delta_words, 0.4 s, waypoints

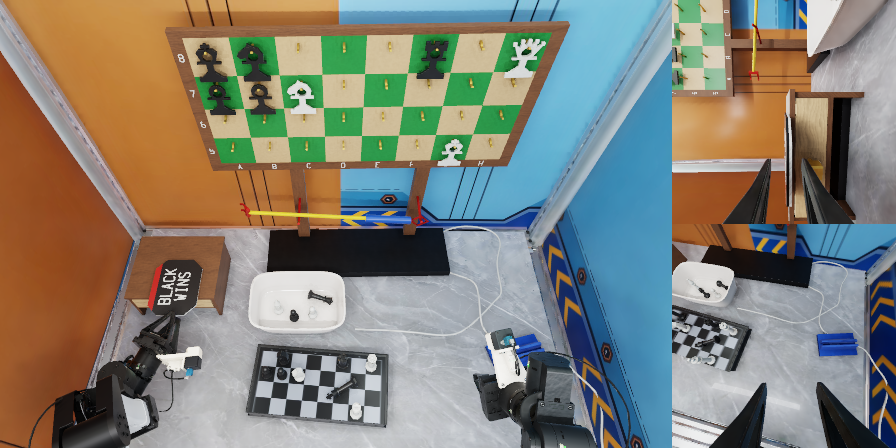R 281 872 253, -13 77 62, 98 -1 21, 49. L -391 1011 428, 35 1 94, 0 100 -1, 32. Camera 1129, -1 82 57, 100 1 0

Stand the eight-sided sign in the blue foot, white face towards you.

R right 0 close 1 L right 8 down 6 away 33 tipnear 1 ccw 1 close 1
